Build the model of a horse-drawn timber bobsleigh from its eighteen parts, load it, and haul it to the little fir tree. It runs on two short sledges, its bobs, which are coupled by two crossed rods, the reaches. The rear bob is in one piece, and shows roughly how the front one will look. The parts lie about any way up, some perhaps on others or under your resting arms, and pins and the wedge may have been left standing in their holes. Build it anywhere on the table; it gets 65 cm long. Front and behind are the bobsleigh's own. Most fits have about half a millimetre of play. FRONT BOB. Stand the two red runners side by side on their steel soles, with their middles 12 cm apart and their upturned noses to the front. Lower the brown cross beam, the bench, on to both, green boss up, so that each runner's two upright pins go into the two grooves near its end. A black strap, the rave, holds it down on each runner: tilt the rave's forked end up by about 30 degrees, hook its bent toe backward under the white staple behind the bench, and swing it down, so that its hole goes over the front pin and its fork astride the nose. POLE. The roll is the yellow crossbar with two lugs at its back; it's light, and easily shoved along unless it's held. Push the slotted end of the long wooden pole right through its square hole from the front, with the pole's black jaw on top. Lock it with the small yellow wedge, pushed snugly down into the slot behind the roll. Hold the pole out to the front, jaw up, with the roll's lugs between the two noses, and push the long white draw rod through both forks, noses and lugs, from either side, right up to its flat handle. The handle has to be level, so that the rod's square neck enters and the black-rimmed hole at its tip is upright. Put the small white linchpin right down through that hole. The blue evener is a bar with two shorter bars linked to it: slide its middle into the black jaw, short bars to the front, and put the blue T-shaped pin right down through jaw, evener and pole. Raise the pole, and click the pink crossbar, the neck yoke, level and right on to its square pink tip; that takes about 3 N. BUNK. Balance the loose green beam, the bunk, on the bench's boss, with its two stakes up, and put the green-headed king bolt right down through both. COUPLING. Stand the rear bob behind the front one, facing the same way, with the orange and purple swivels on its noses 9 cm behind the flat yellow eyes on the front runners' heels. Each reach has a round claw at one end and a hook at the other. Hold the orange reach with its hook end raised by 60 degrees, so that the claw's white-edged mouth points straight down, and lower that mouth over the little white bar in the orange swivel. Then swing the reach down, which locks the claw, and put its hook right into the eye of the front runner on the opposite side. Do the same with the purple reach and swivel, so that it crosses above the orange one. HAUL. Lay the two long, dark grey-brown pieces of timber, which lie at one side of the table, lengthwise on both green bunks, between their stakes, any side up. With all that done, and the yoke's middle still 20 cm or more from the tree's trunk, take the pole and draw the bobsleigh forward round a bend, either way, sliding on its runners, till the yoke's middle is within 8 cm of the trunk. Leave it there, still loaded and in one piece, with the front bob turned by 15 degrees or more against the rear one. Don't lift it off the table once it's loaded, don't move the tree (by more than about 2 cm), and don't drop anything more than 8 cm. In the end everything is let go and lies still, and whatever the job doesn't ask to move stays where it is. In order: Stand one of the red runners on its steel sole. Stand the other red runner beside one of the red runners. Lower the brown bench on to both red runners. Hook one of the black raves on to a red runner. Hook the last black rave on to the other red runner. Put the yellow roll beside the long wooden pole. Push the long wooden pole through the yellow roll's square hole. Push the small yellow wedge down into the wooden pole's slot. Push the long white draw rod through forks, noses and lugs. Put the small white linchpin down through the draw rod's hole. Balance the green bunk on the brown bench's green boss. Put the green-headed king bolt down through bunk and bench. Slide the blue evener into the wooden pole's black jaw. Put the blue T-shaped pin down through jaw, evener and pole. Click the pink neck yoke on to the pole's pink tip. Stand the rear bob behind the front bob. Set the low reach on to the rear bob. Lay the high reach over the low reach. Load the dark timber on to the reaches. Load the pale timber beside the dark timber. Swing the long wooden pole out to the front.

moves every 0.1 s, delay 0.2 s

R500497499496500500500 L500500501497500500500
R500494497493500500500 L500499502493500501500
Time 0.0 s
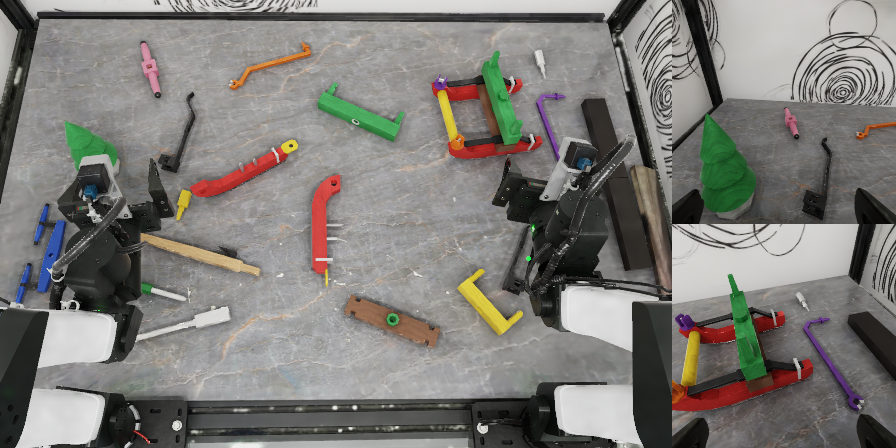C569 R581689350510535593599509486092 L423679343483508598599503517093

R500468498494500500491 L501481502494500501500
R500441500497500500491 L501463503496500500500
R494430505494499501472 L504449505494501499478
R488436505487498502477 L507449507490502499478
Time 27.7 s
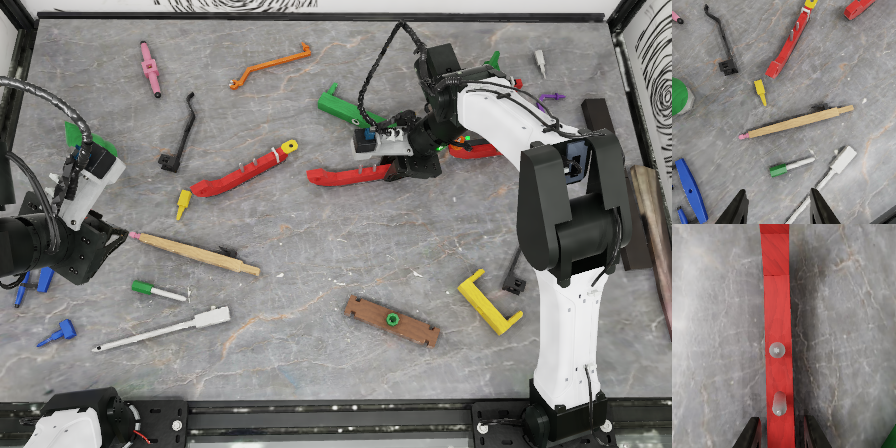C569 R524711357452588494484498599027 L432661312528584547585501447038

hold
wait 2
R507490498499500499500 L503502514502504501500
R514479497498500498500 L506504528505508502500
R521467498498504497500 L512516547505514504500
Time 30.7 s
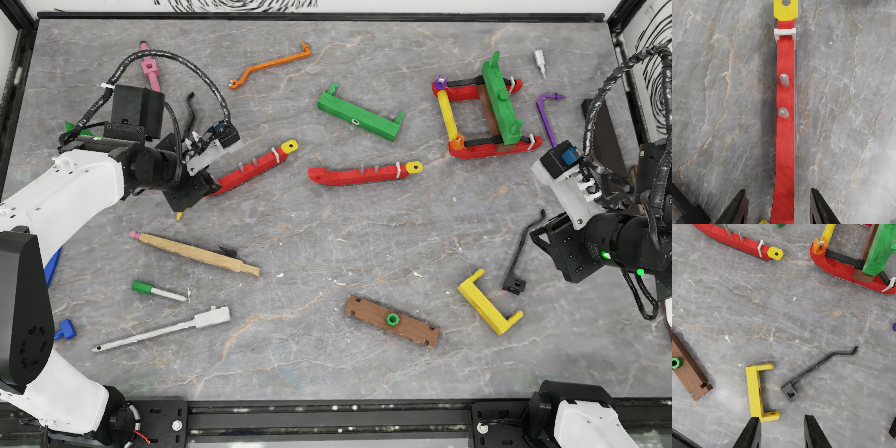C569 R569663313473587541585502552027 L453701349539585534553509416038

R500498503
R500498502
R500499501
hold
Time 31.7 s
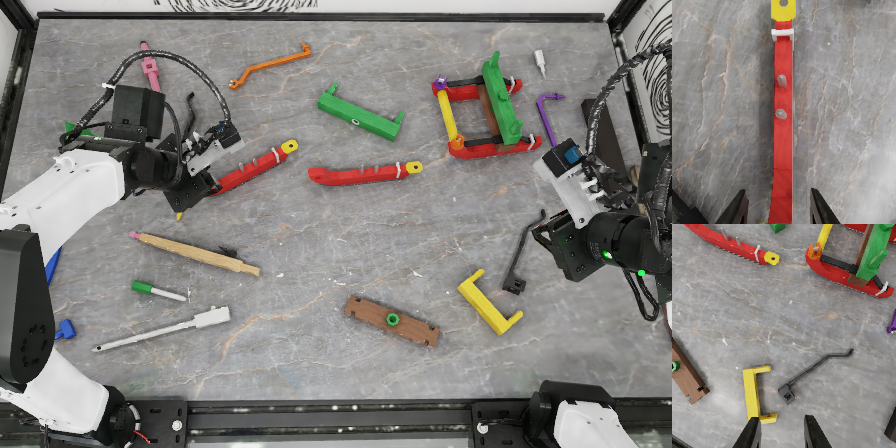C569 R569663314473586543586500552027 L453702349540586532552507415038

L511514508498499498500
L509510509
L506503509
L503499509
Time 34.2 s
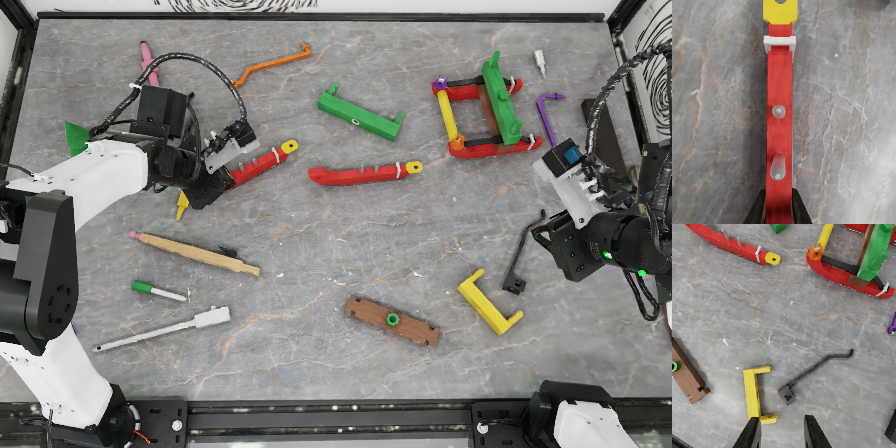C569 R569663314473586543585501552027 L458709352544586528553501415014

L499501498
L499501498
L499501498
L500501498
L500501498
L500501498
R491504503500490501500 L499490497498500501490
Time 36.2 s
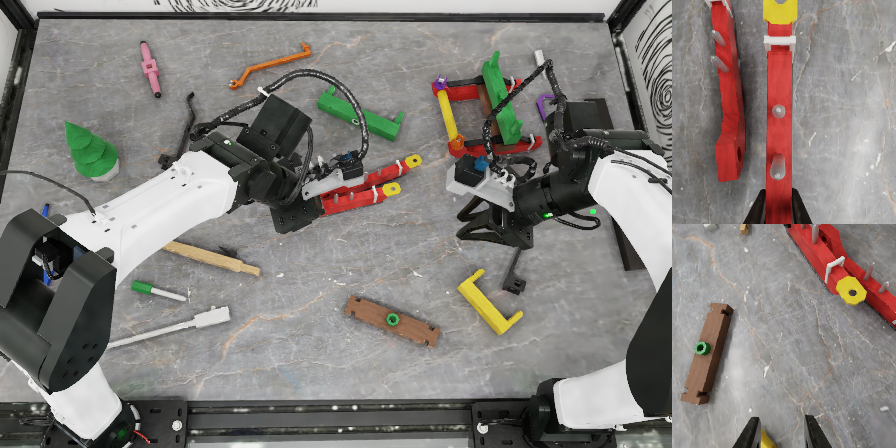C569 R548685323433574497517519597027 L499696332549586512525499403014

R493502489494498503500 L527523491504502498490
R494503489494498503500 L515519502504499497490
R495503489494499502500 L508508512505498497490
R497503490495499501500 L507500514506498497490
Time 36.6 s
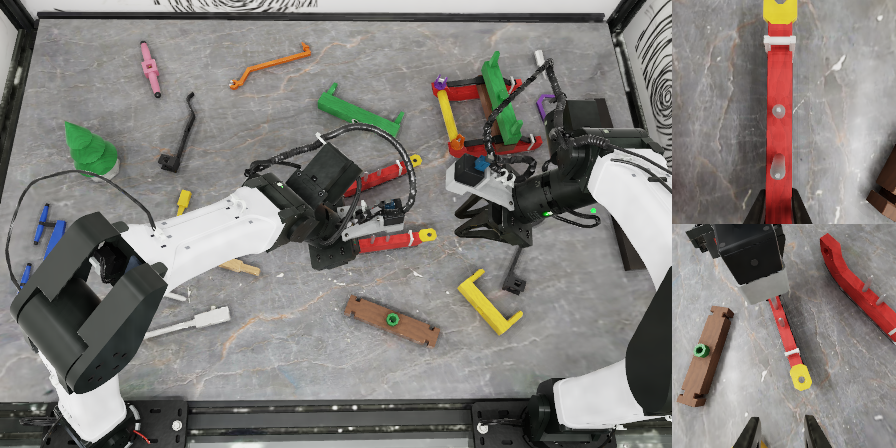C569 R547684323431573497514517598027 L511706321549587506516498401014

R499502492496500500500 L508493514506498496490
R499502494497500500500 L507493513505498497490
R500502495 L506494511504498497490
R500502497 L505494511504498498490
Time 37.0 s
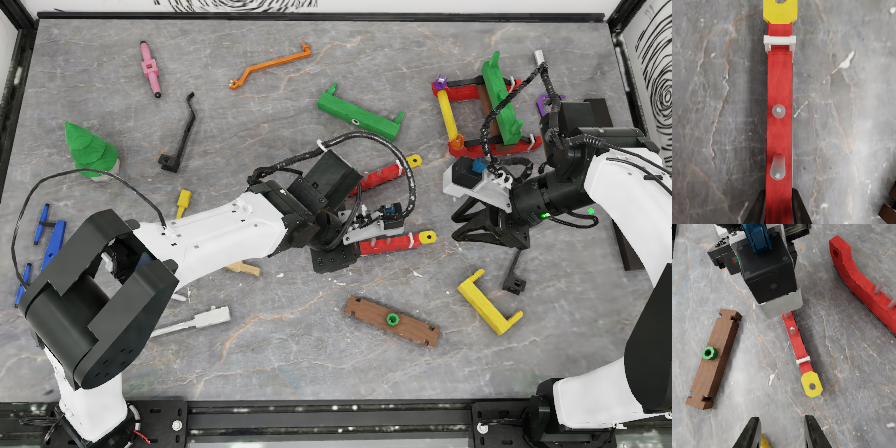C569 R546684321430572494513520597027 L511708322549587507516499401014

L505494510504499498490
L504495508503499498490
L503495506
L502496505
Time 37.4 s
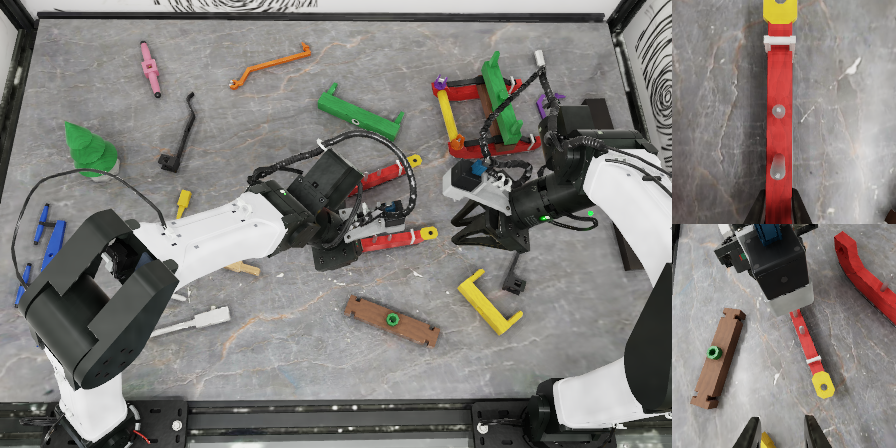C569 R546685320430572493513521597027 L512708323550586509517501401014

L502497503
L502497502
L502497501
L501498501
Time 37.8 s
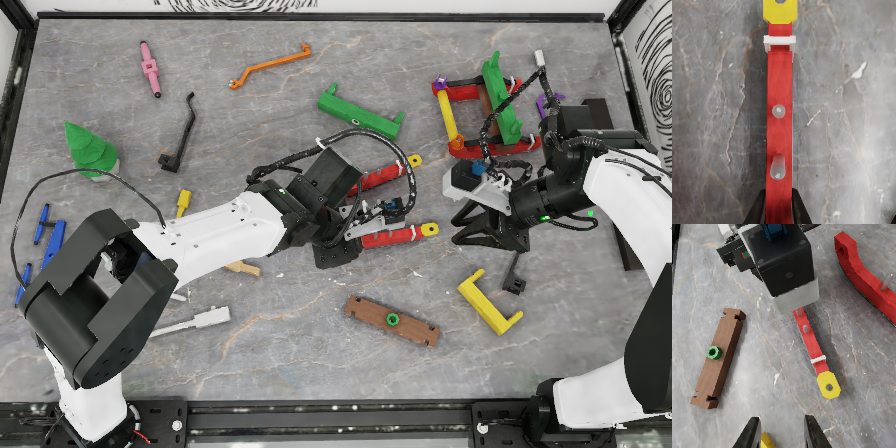C569 R546685320430571493513521597027 L512708324551586511518502402014

hold
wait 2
L503500500500497500490
L506500500500494500490
L509501499500493499490
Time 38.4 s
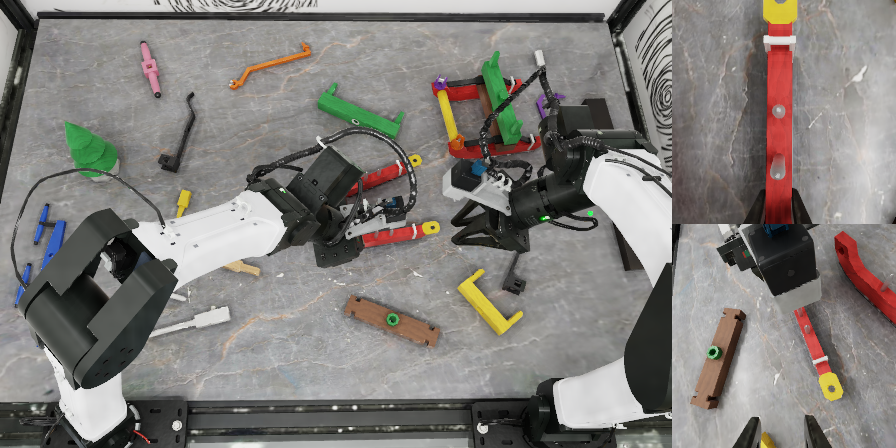C569 R546685320430571493513522597027 L513707324551585511518502402014

L511502498500492499490
L512503496500493499490
L511505495500492500490
L510505496500492500490
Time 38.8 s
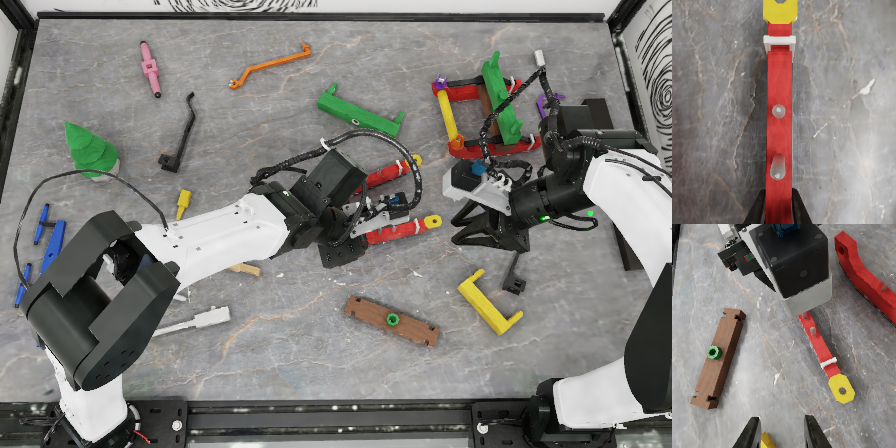C569 R546685320430571493513522597027 L514707325551585515525502403014

L510505496500492500490
L510506496500492500490
L510506496500492500490
L509505497500493500490
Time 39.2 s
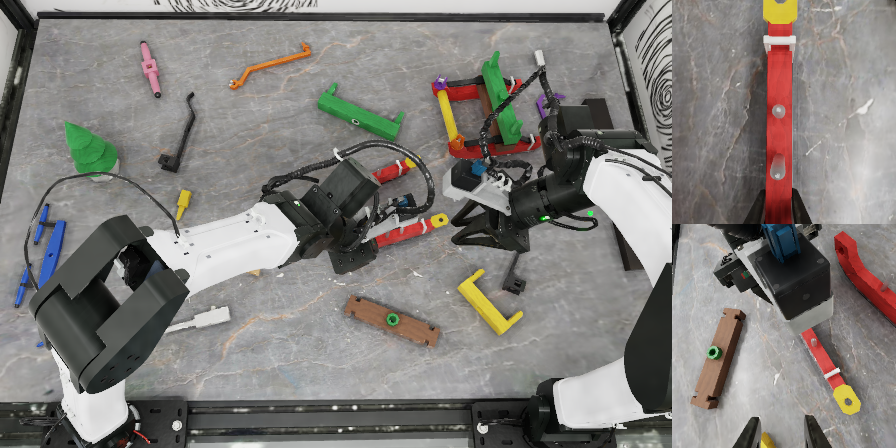C569 R546685320430572493513522597027 L518708324550585518532501405014

L508504497500494500490
L507502499501495500490
L507501499501496499490
L507500499501497499490
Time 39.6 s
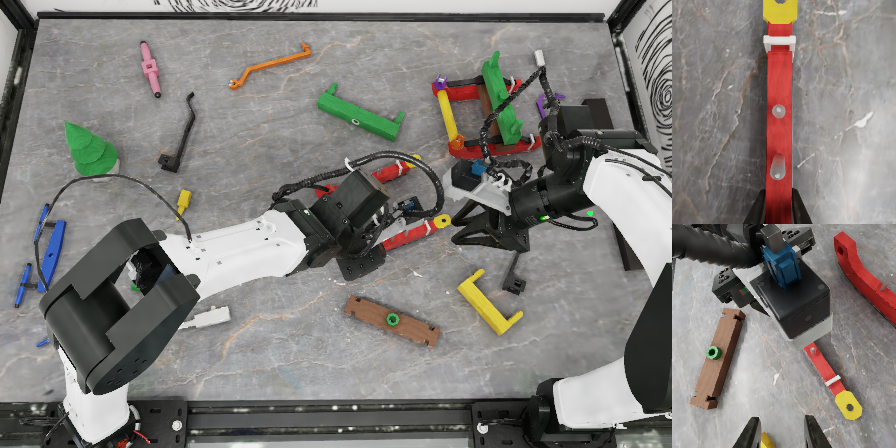C569 R546685321430572493513521597027 L520709323548585520537501407014

L506501499
L505501499
L504501499
L504500499
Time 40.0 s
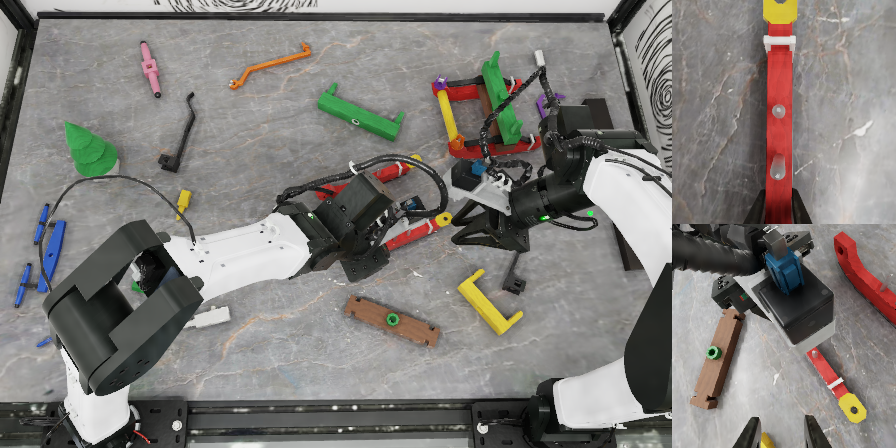C569 R546685321430572493513521597027 L521709322548585522540500408014

L504501499
L504501499
L503501499
hold
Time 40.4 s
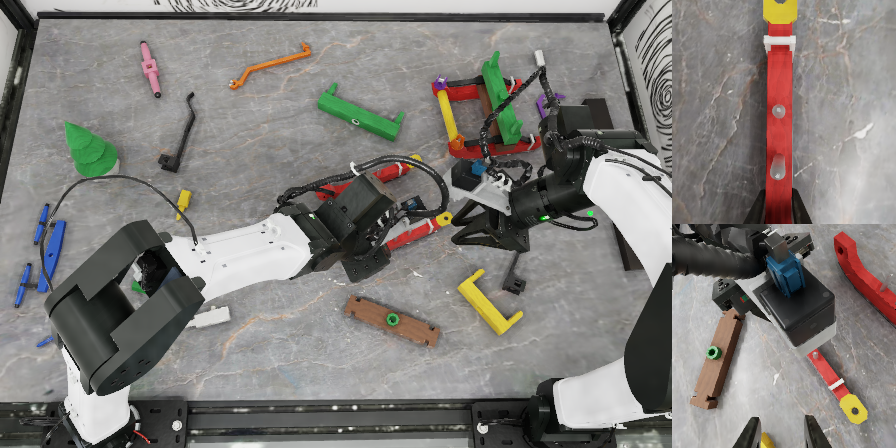C569 R546685321430572493513521597027 L521709322548585522541501409014

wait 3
L500501498
L501501497499500500490
L501501497
L500501498
hold
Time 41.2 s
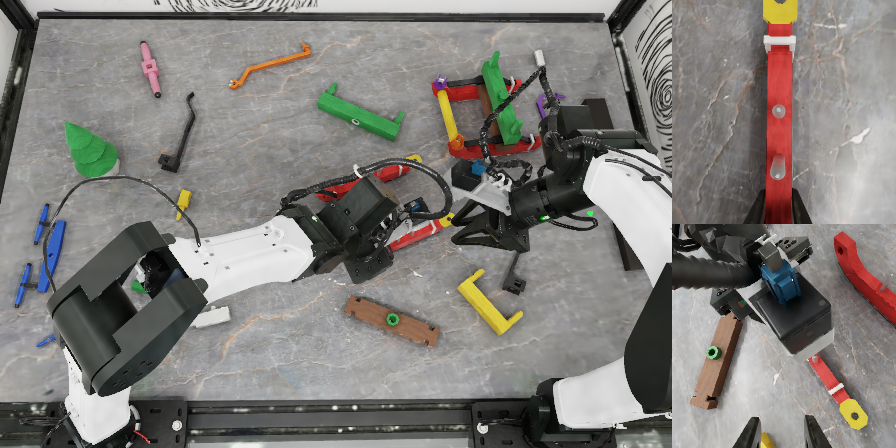C569 R546685321430572493513521597027 L522709322549584523541501409014

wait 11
L499501500
L498501501
L498501501
L498501500
hold
L498501500
L498501500
L498501500
L498501500
L498501500
L498501500
L498501500
L498501500
L498501500
hold
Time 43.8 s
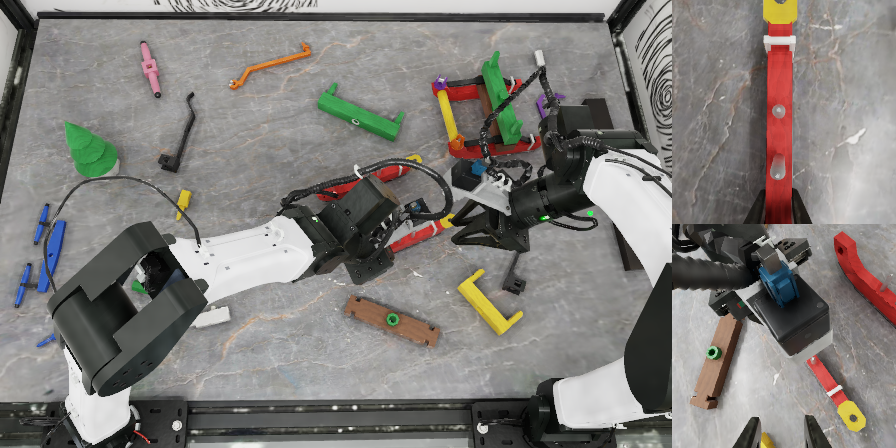C569 R546685321430572493513521597027 L522709322549584522540500408014

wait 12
L499501500
L500500499
L499501499
L499502499499499500490
L499502500
L499502499
L499502499
L499502499
L499502499
L499502499
L499502499
L499502499
L499501499499500500507
L500499500
L500500500500500500516
L500500500500500500515
L501499500500500500510
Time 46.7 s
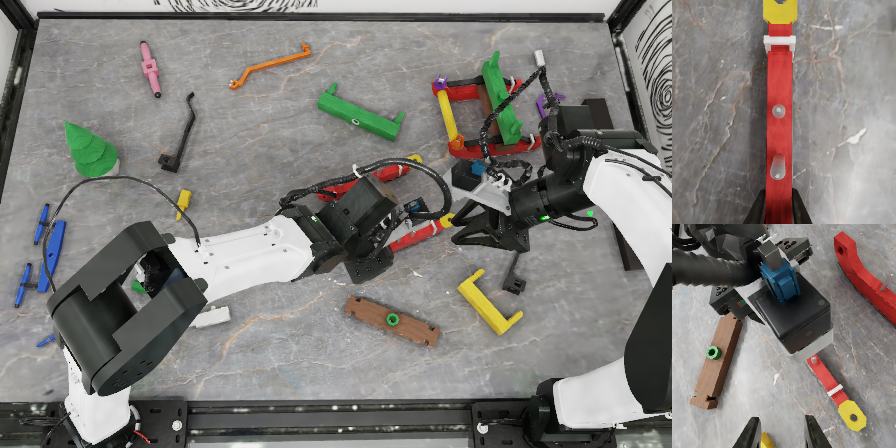C569 R546685321430572493513521597027 L522710322549584522540500408017

L503496502
L504495502
L504495502
L504495502
L504495503
L504495503
L504495503
L503496502
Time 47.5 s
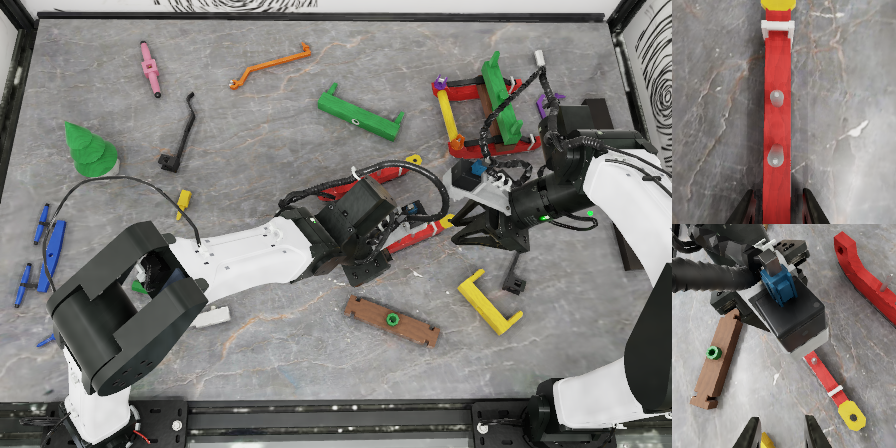C569 R546685321430572493513521597027 L521711321549585521540500408029

L502498501
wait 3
R503498484495499493500
R506495467491498486500
R512488444489496476508
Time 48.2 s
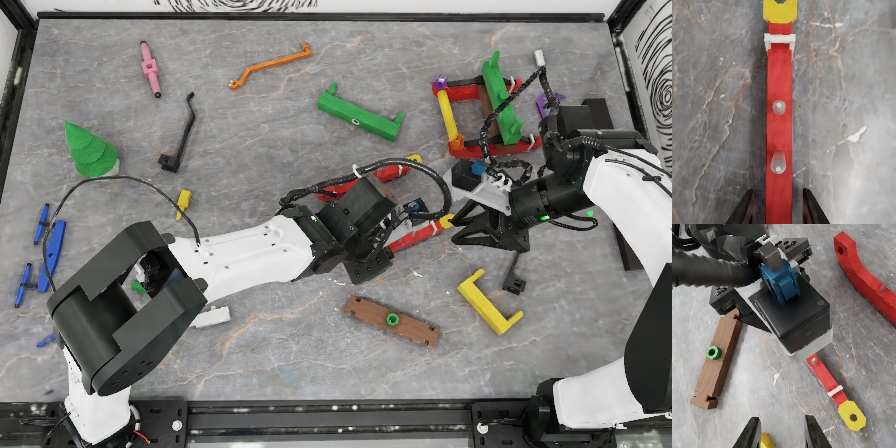C569 R546685320431572493513521597027 L522710322549584521540500408029

R517483428488496470508
R522485425490498462519
R526490428492501457515
R510508454495506458511
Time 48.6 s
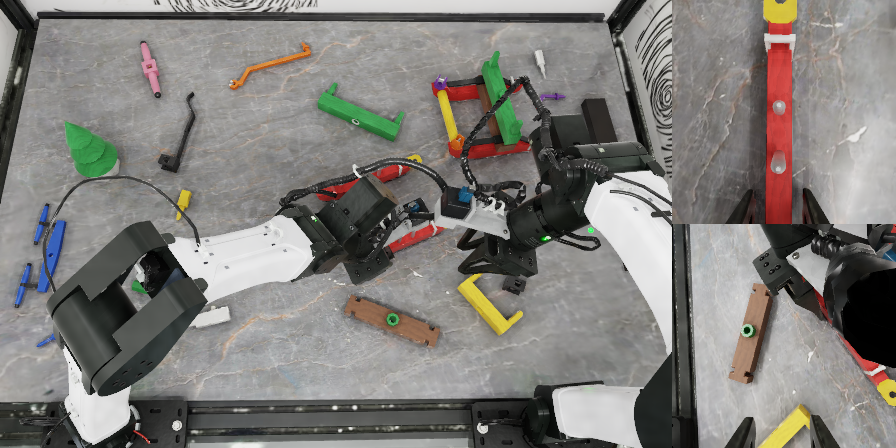C569 R547680306448584487511522597038 L522710322549584521540500408029

R495522479499511460500
R483530501501514469500
R477531515505517477500
R478525520508518485500
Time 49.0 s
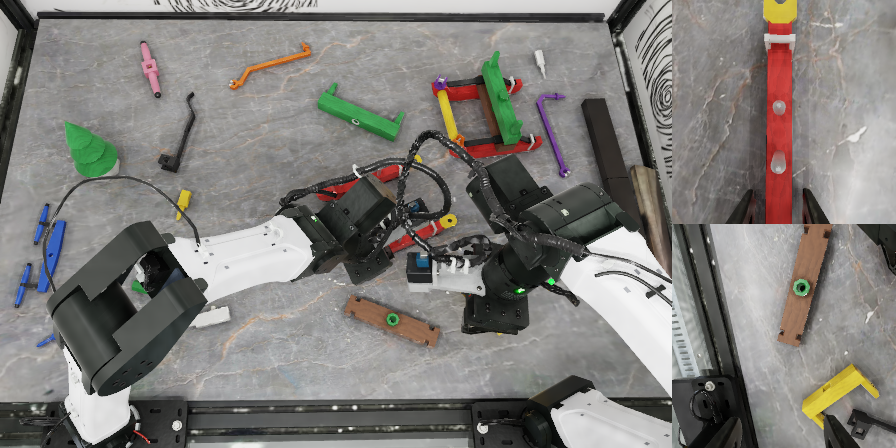C569 R545680290483597484513519597051 L522710322549584521540500408029

R478520519510515491500
R478516516510513494500
R478515514509511496500
R485512512506508497500
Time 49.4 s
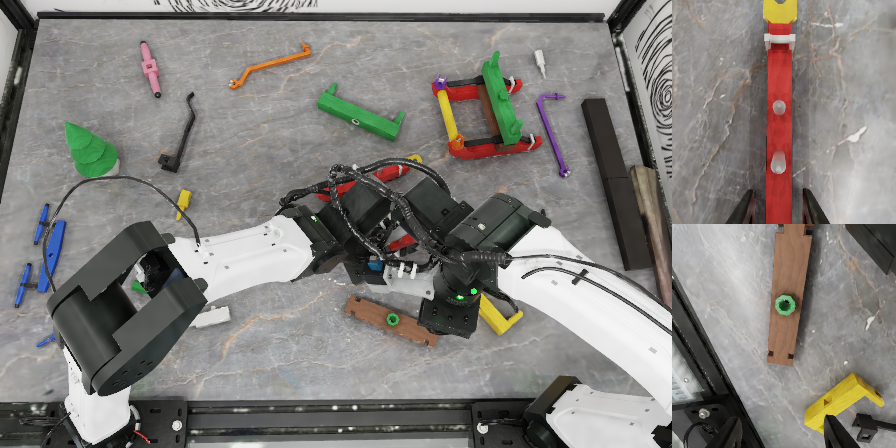C569 R537687292497599489527511596051 L522710322549584521540500408029

R492508510504506498500
R497505509503505499500
R498503507503503499500
R499503506
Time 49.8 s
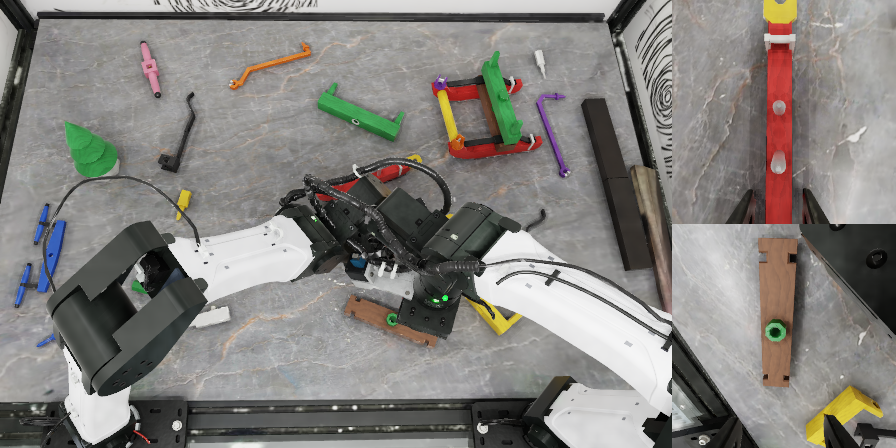C569 R533690293499600494533506594051 L522710322549584521540500408029

R499503505
R499503504
R499503502
R500502501
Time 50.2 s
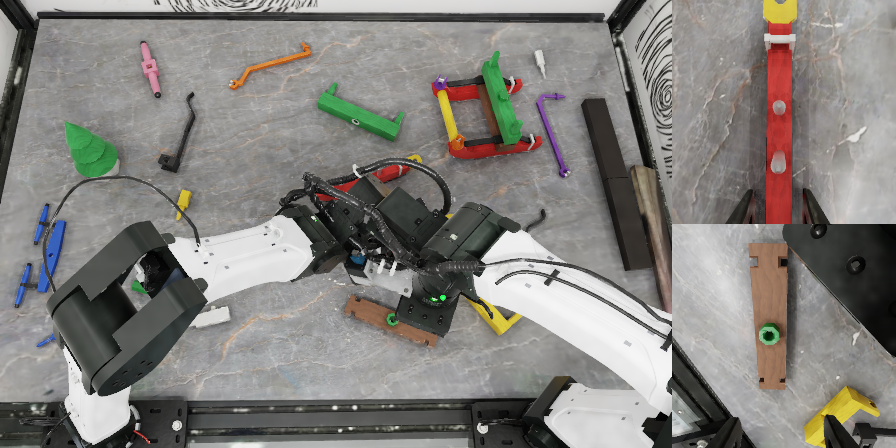C569 R533690294499600496535504594051 L522710322549584521540500408029

R500501500
hold
hold
hold
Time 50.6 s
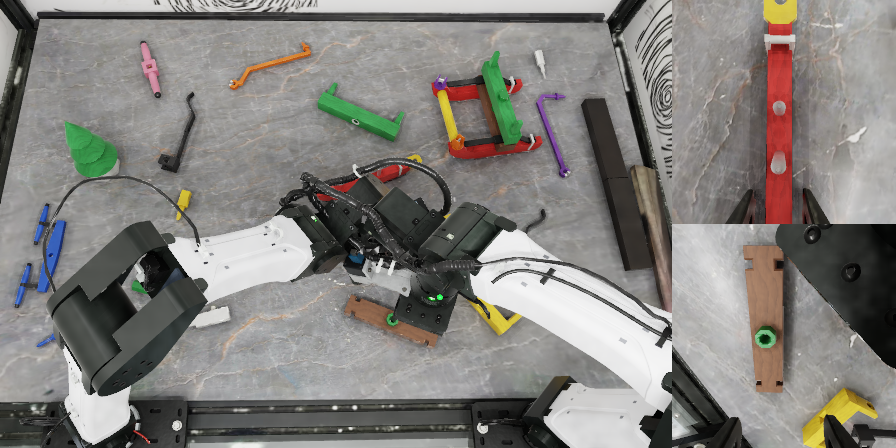C569 R532691295499600497535503594051 L522710322549584522540500408029

R508500496
R516500493499500499500
R520499491 L499490499
R519495492 L497481499500500501500
R514494495 L495473502
R509495497 L491466504
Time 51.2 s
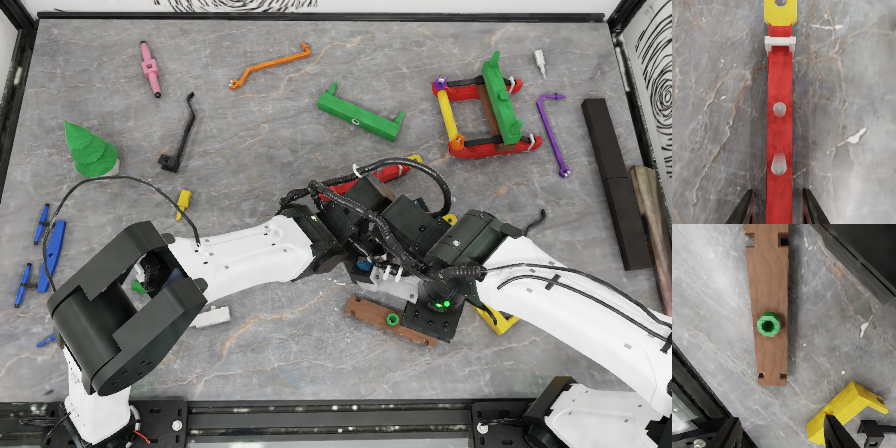C569 R536692292501600495536504593051 L522709322549584522540500408029

R506497499 L488466507500496499500
R505497500 L484470508499493498500
R505497500 L478479507497487496500
R503497499 L473484506495481494500
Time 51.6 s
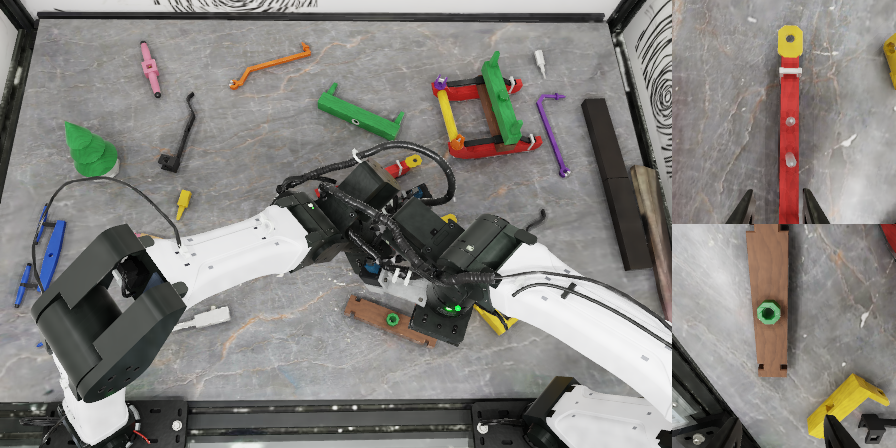C569 R538691291500600496535504593051 L522701324550583524542501409029

R502497499 L464488505492474491500
R501498499 L460488507491469488500
L454487508491463484500
L450485508492460481500
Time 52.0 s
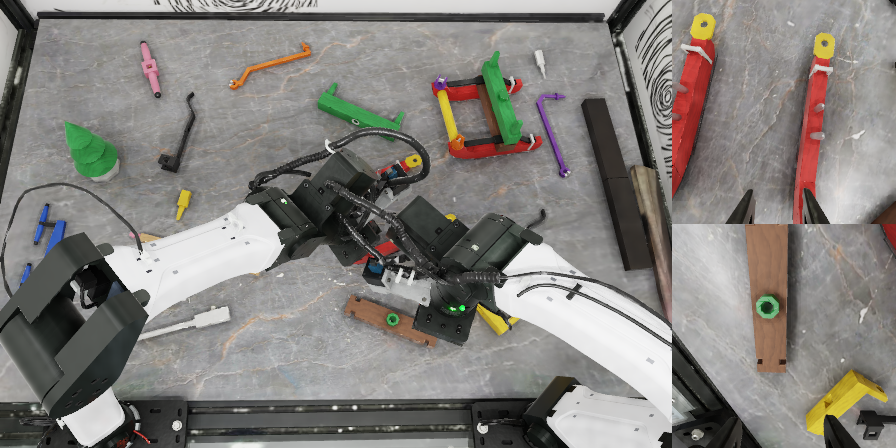C569 R539691291500600496535504594051 L514696326551581529557494418029

L452487506492462480500
L457489505493465481500
L468492504495472484500
L475496501496479488500
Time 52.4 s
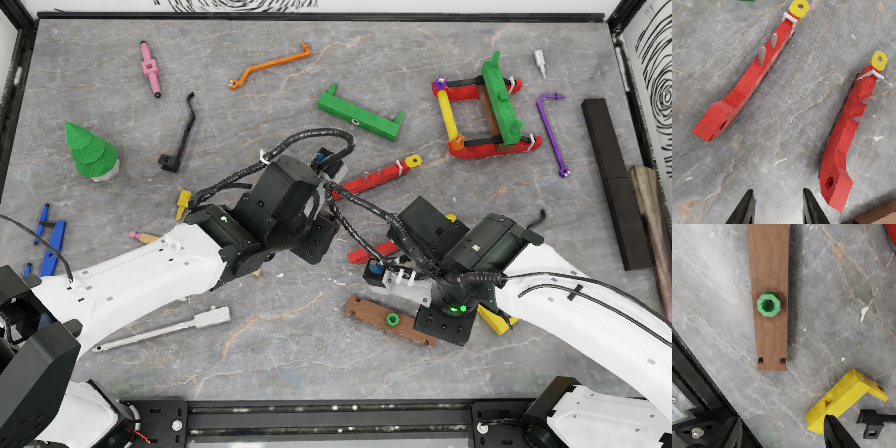C569 R539691291500600496535504594051 L498693327550576541580477445029

L485498501498487492500
L491499501499492495500
L495500500500495497500
L495500499500497498500
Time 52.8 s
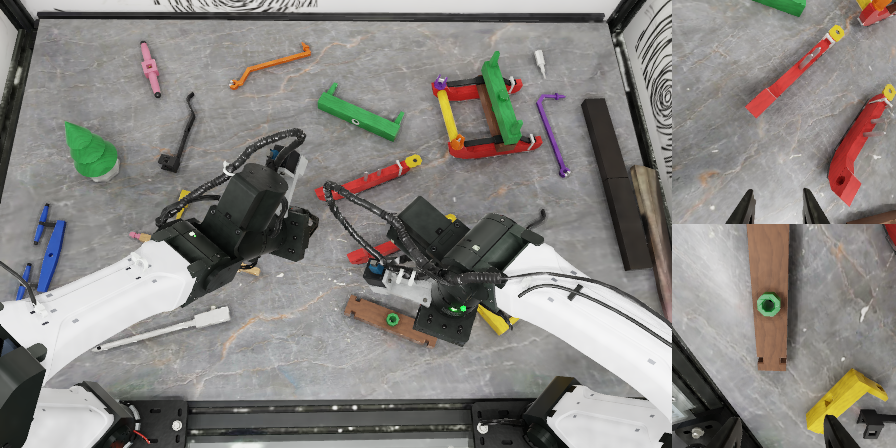C569 R539691291500600496535504594051 L492692328549573548586467462029

L495501498
L495501498
L496501499
L497500500
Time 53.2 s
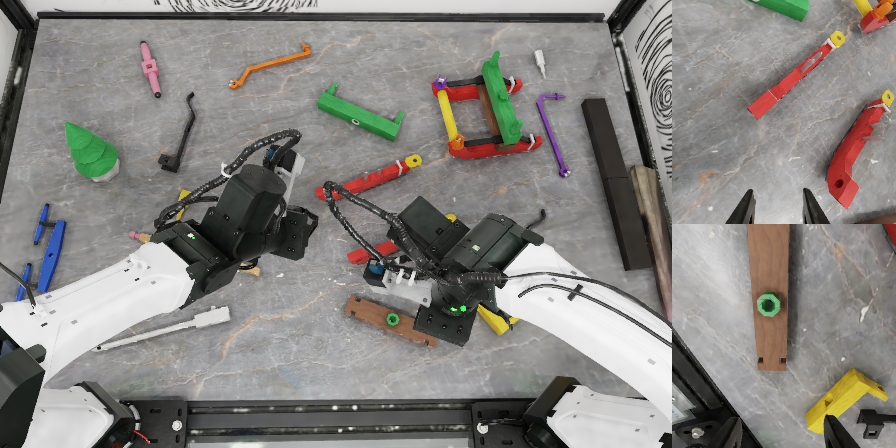C569 R539691291500600496535504594051 L491692328549572549587465464029

hold
hold
hold
hold
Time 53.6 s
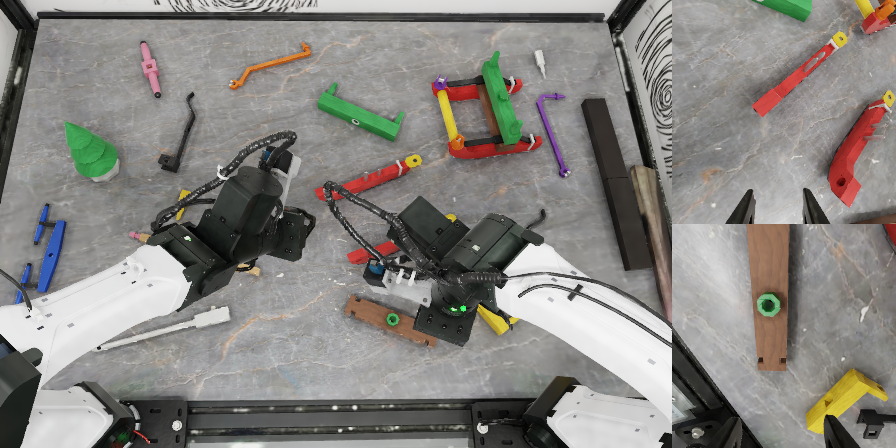C569 R539691291500600496535504594051 L491692328549572549587464465029

hold
R485504505505502509500
R471508510511504517500
R463516507513504522500
R459520502513503524500
R466523501509502518500
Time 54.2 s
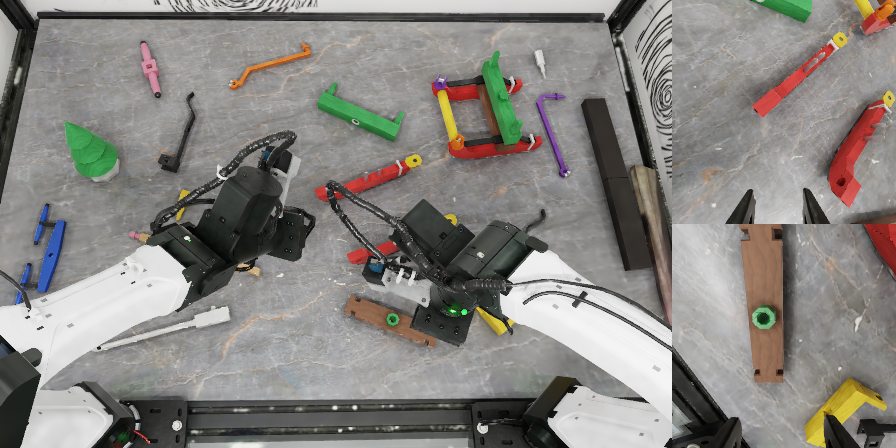C569 R537693292494600501537501593051 L491692328549572550587464465029

R473523504505502512500
R479513508503502508500
R483507506502501506500
R487503503501500505500
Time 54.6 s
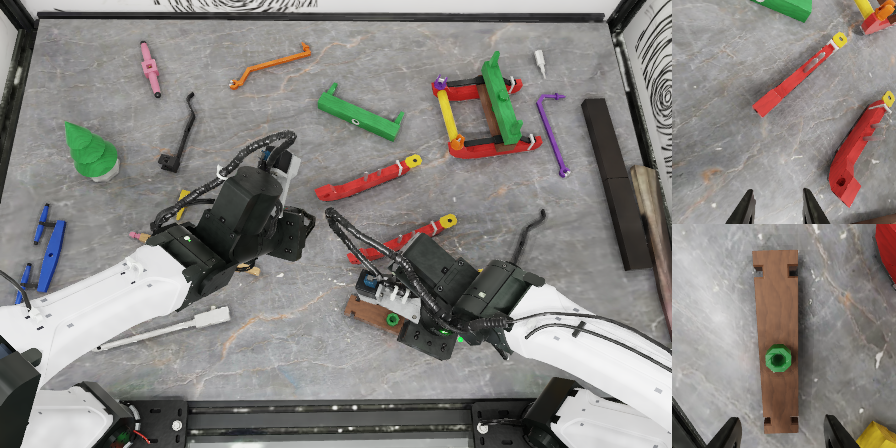C569 R532700291482598508538499592051 L491692328549572550587464465029

R490502500501499504500
R492503498500499503500
R493503498
R494502499
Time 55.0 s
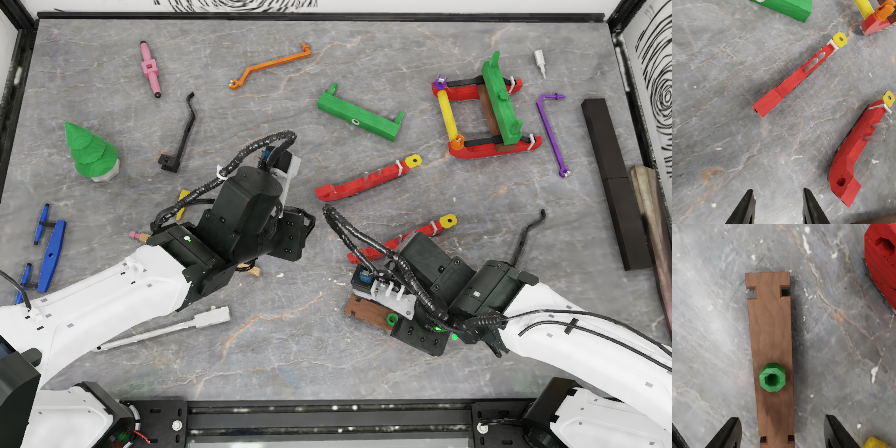C569 R530701292480597511539498592051 L491692328549572550587464465029

R496501499
R498502499
hold
hold
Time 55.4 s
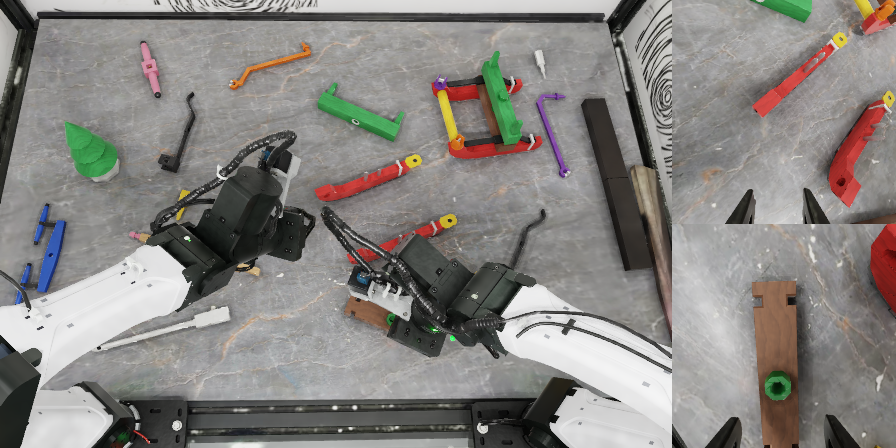C569 R528701292478597510539499592051 L491692328549572550587464465029

hold
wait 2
R496507502
R491515504501500502500
R491522504501500501500
